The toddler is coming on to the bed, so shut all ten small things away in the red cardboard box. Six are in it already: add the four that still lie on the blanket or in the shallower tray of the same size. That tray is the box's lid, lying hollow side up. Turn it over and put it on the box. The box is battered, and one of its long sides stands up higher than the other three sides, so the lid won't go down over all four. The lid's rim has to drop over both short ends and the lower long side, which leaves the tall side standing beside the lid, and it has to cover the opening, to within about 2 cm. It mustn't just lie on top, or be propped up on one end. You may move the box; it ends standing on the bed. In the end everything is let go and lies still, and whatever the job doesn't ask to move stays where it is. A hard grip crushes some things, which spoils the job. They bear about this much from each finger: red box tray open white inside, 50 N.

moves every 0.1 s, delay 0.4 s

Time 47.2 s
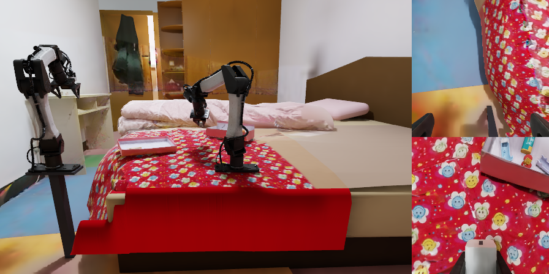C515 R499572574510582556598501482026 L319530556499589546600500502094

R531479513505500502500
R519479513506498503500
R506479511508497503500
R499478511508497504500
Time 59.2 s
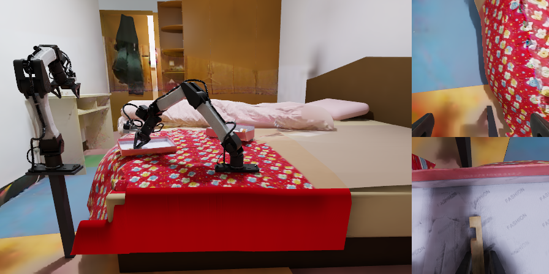C515 R403596533446582480460495591015 L319530556499589546600500502094

R501501500500500500495
R502491501500500499504
R504482501
R509463503
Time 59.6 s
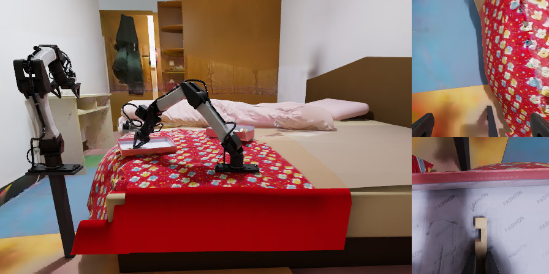C515 R402596533446582481460494591010 L319530556499589546600500502094

R514448505499502499500
R532445512499510499500
R547443518499517500500
R566449529499529501500
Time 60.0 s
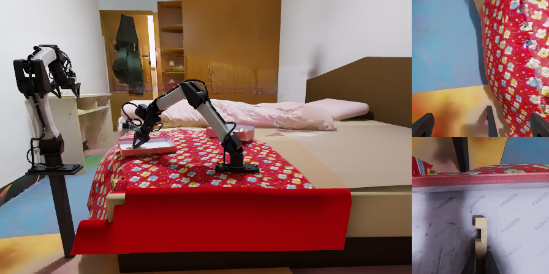C515 R401594534445582482460493591010 L319530556499589546600500502094

R574459537499536502500
R576470541500542503500
R572475544501544505500
R571476545502545506500
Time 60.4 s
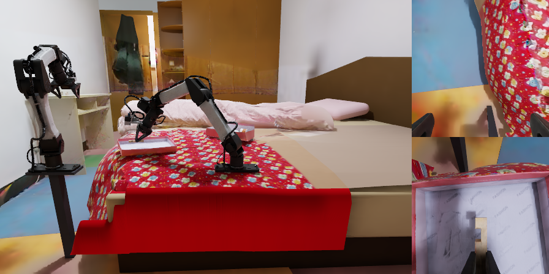C515 R408584536445582485467495594010 L319530556499589546600500502094

R571473547503545507500
R572473547504546507500
R574474546504546506500
R575476544503546505500
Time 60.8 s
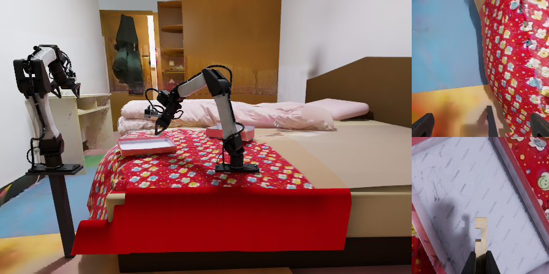C515 R432579547445584506506497600010 L319530556499589546600500502094

R577478542503546505500
R580480540503546504500
R582483538502546504500
R583483536502545503500
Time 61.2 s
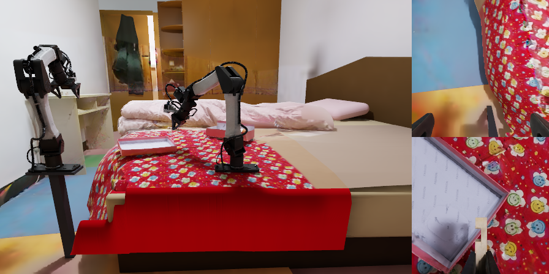C515 R455574562451582530548496588010 L319530556499589546600500502094

R585485533501545502500
R585486529500545502500
R584483528500545502500
R575480527502541502500
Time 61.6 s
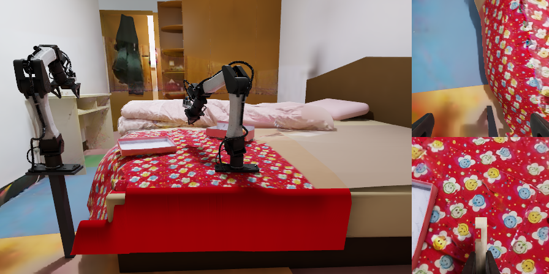C515 R478570577467580550582498558010 L319530556499589546600500502094

R568481526502537501500
R556489519500531500500
R548493513499526499500
R536493506499519499500
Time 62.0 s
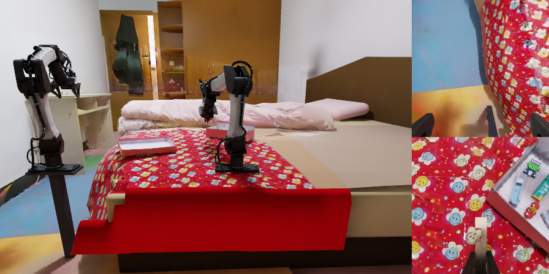C515 R503568589490580559599500517010 L319530556499589546600500502094

R529492502500515499500
R521492499500510499500
R516492498500507499500
R513493497500505498500
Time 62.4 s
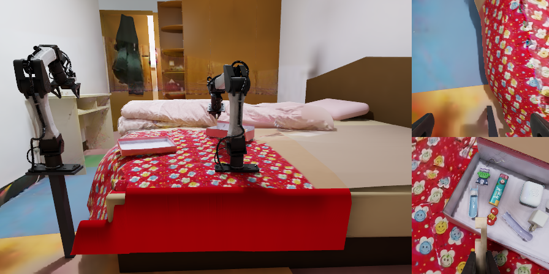C515 R519565597506579561599501488010 L319530556499589546600500502094

R512493497500505498500
R512493497500504498500
R511493497500504498500
R510493498500503499500
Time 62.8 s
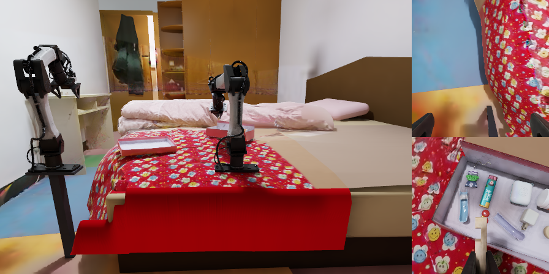C515 R522565597510580560598502482010 L319530556499589546600500502094

R507495498
R503496498
R501496498
R500496499
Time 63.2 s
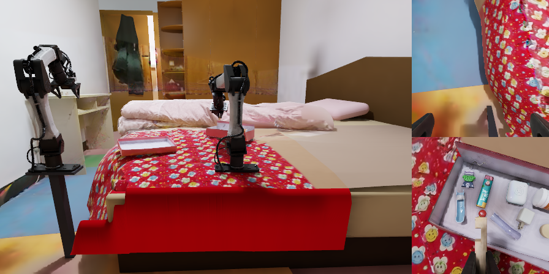C515 R524565597512580559598501479010 L319530556499589546600500502094

R499496500
R499496500
R499496500
R499496500
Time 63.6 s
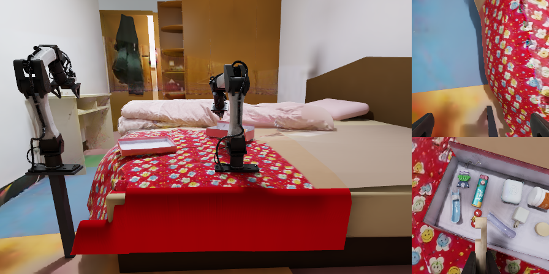C515 R525565597513580558597500478010 L319530556499589546600500502094

R499496500
R499496500
R499498500
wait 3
R503506508499503500500 L506503497500499500500
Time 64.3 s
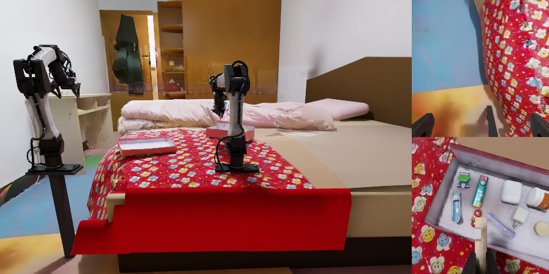C515 R525564597513580559597500478010 L319530556499589546600500502094

R507512515498505501500 L512507495499498500500
R516524529496510501500 L526515488499495500494
R523540539492514502500 L536519484499492501494
R528552546490517502500 L547523478501488502488
R528553547490518502500 L551525477502483503488
R525551540491516502500 L553530477501479503488
R522551531492513502500 L551531479502475502489
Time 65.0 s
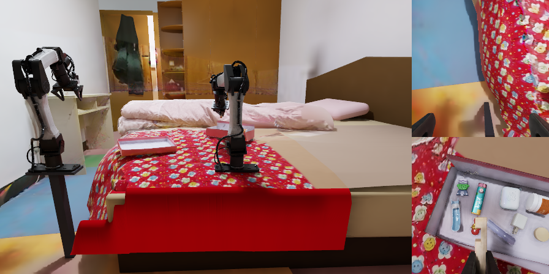C515 R528564602515580558596502473010 L325534554500591542600499501090

R515553515493509501500 L549533480502472502488
R510554506493505500500 L550534480503471502488
R506548504495503499500 L552537480502471503488
R505546503497502499500 L552538479501472503489
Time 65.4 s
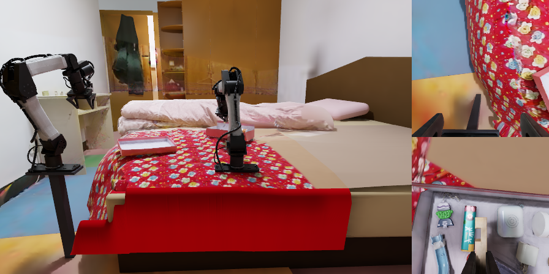C515 R536576618521584550590503457010 L347544544497593538600502503073

R505542500496502499500 L552538478502473503488
R505536498496501499500 L552536478502474503489
R505530498496501499514 L550530481503477501488
R505528496495501499509 L547523485504480500491
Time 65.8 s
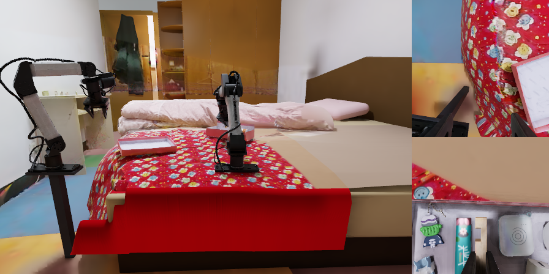C515 R538585621522585547588503453010 L367555535489593534598505518055

R504519494495501499505 L534514489504484499493
R503510492494501499500 L524510491503487499500
R502494490495501499500 L511505494502491500500
R500480488495501499500 L504502496501494501500
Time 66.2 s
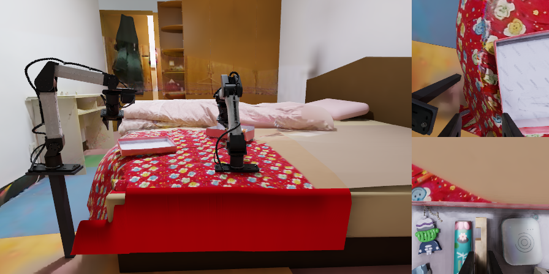C515 R539587622522585548588504453017 L386568527479593529593510535038

R497461485496501499500 L500500497501497502500
R494446482 L499500498500498503500
R484444471500492504504 L499500498500499503500
R472447461503484509500 L499500498500500503500
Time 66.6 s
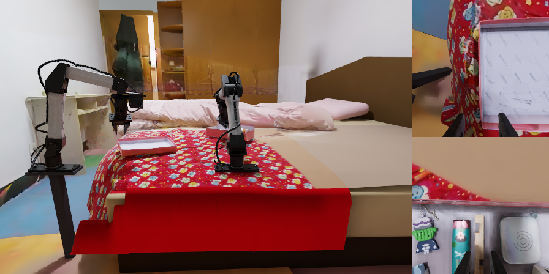C515 R539588621523586546588503452019 L394572525478593528589507546033

R460464454504474515510 L497501497500500504500
R451482453504466518508 L495500498500500504500
R446496459504462520511 L495499499500500504500
R444499466507460522507 L494498500500500503500
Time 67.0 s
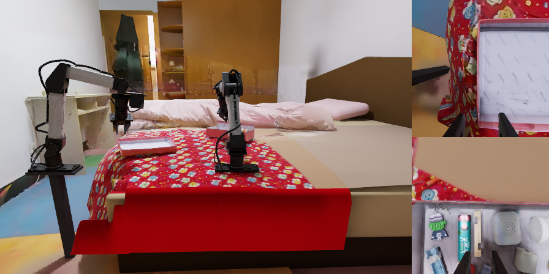C515 R538573618521585548588505452021 L394572525479593528588506548033

R443494470510459523510 L494498500
R444488469513459525507 L495499500
R445483469514459525510 L496499500
R445482467515459526507 L497499501
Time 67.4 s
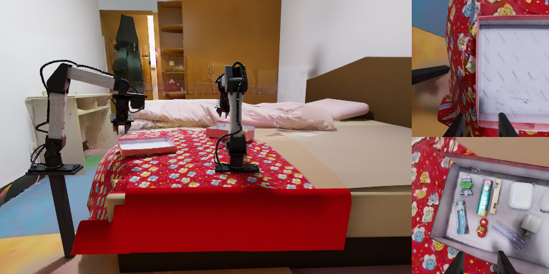C515 R527566603495585553595520476035 L395572525478593528588507548033

R445482465515459526511 L498499501
R446483462515459526507
R447481461515459526510
R448479459515459527507
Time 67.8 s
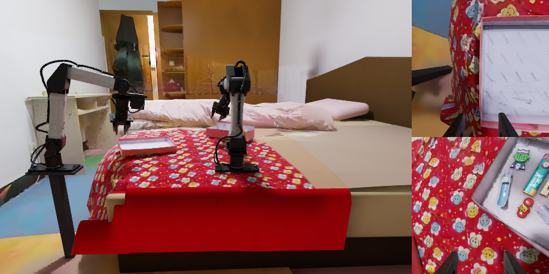C515 R512566593459576550590542510047 L394572524476593528587508548033

R452479460515462525509
R456481461514465524505
R461484464512469521506
R467486468510473519500
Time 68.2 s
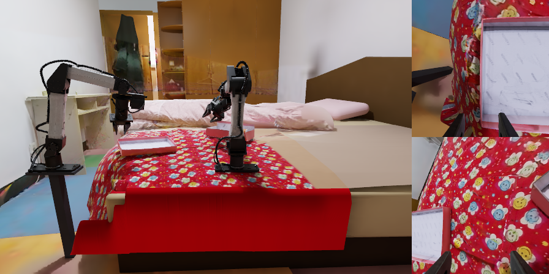C515 R498564583429560537570558541060 L394572524476593528587509548033

R475490475507478515500
R481495479504483513500
R486499483502487510500
R489500486501490508500
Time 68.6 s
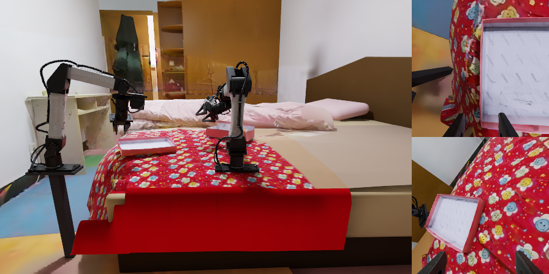C515 R488560575413544522548563562068 L394572524476593528587509548033

R491501488500492506500
R492502489499492505500
R492503489499493505500
R492503489498493505500
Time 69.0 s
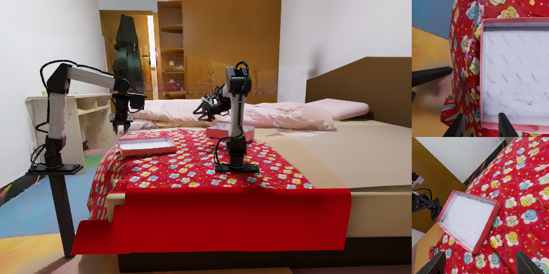C515 R484557570407535513533562571070 L394572524476593528587509548033

R494502490498494505500
R496501493499496504500
R498500496499498502500
R499500498
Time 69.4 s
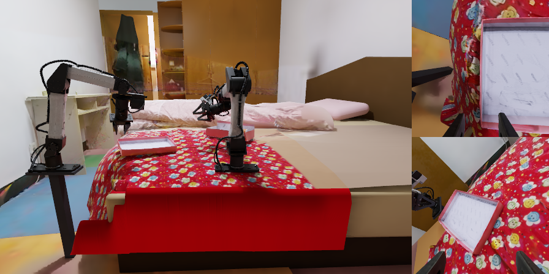C515 R483557570407534512531561573070 L394572524476593528587509548033

hold
hold
hold
L498508503
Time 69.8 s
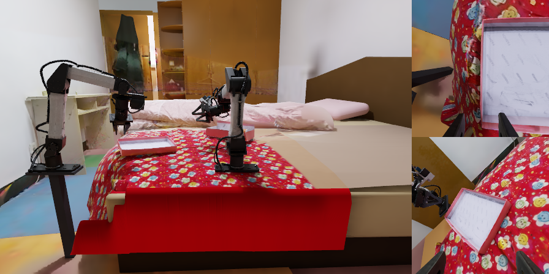C515 R481557567405530506525564573070 L394572524475593528587509548033

L496517505
L494530509501501499495
L498538515502501496495
L502537518503501494491
L507533520503501493493
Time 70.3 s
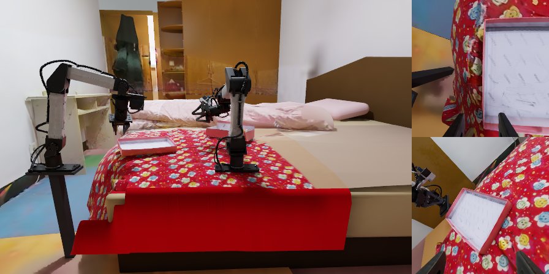C515 R481557567405530506524564573070 L392573524474592528587510548033

L512524518503501492495
L512518516503501492500
L511514514503501494500
L510513512503501495500
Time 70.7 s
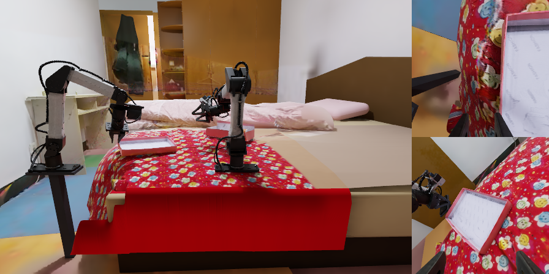C515 R481557567405530506524564573070 L386583525470592526587515547025

L512509511503501495494
L512507511503500494494
L512506510502500495490
L510506509502500496492
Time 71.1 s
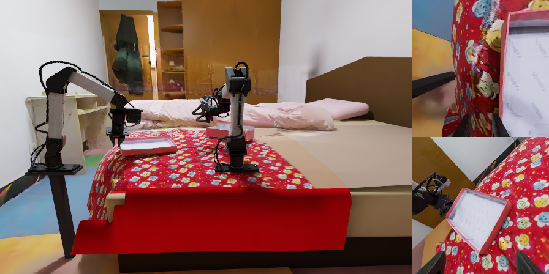C515 R481557567405530506524564573070 L385589527472592527587513547021

L509505509502500496494
L508506508501500497495
L506505506
L504505504
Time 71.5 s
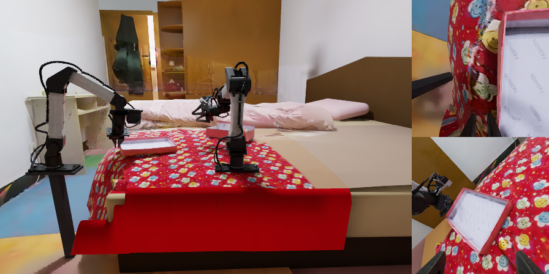C515 R481557567405530506524564573070 L386590528474592528588511546008

L503504502
L503504502
L502504501
L501504500
